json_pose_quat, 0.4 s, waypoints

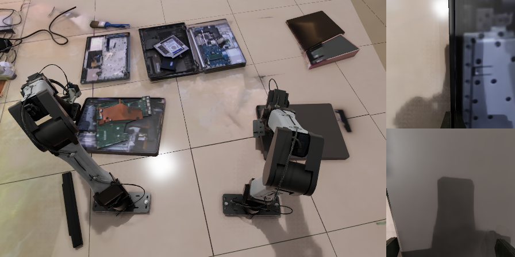R 278 -335 39, 25 -31 -92, -10 -95 29, 92. L 325 468 44, 17 -2 -99, -10 -100 0, 5. Camera -146 -41 847, 47 2 -88, 2 -100 -1
{"right": {"position": [0.278, -0.335, 0.039], "rotation": [0.153, 0.979, -0.032, 0.130], "gripper": 0.092}, "left": {"position": [0.325, 0.468, 0.044], "rotation": [0.005, 0.995, -0.048, 0.085], "gripper": 0.005}}

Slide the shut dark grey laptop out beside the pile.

{"right": {"position": [0.274, -0.400, 0.052], "rotation": [0.214, 0.968, -0.054, 0.122]}, "left": {"position": [0.324, 0.467, 0.041], "rotation": [0.011, 0.996, -0.048, 0.074], "gripper": 0.000}}
